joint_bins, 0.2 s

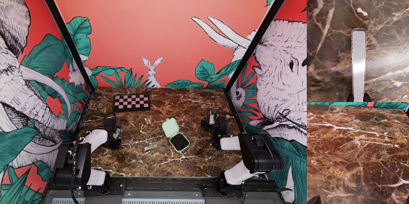R joints 2 91 22 42 7 -4, 385 -318 77, 88 -12 -46, -7 -99 12, 91. L joints -6 80 34 -36 1 10, 220 290 14, 12 -3 -99, -21 -98 0, 11. Camera -121 55 880, 63 0 -78, 1 -100 1

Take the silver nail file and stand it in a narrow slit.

132 123 127 121 126 127 145 128 120 134 115 128 128 0
